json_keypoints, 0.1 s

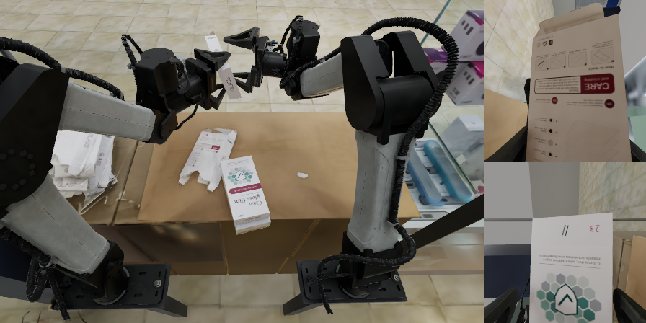R 481 8 205, 24 97 -1, -2 0 -100, 93. L 427 19 206, 74 -66 -8, 4 -7 100, 78. Camera -85 -5 555, 58 -3 -82, -2 -100 2
{"right": {"points": [452.4, -108.6, 205.9, 481.9, 8.3, 261.4, 479.3, 7.7, 148.1]}, "left": {"points": [337.6, 99.0, 215.2, 428.9, 15.8, 254.2, 424.6, 22.7, 156.9]}}

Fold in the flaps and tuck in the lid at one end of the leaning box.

{"right": {"points": [448.3, -97.8, 205.9, 474.9, 19.8, 261.6, 472.3, 19.2, 147.9]}, "left": {"points": [337.5, 99.0, 215.1, 428.8, 15.8, 253.0, 424.5, 22.7, 157.6]}}
